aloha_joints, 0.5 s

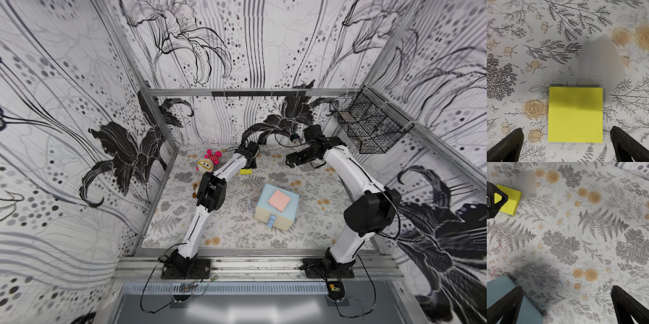R joints 10 106 104 -61 -7 -11, 439 -207 216, 44 19 -88, 39 -92 0, 91. L joints -29 146 132 -53 -16 -34, 527 54 62, 48 7 -88, 12 -99 -1, 91. Camera -55 59 799, 64 0 -77, -1 -100 0
[-0.514, 2.541, 2.302, -0.932, -0.271, -0.597, 0.99, 0.175, 1.847, 1.812, -1.056, -0.114, -0.190, 0.99]

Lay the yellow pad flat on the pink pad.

[-0.516, 2.642, 2.375, -0.900, -0.264, -0.584, 1.00, 0.175, 1.847, 1.812, -1.056, -0.114, -0.190, 1.00]
